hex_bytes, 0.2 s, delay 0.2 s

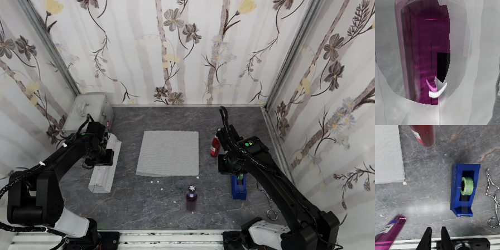R 166 696 347, 1 97 24, 100 0 -5, 14. L -370 797 428, -5 98 18, 100 5 5, 55. Camera 883, 1 77 63, 100 -1 0

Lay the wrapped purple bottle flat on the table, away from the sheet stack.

800800800800800800DA276A6FF8C48117D57EB936
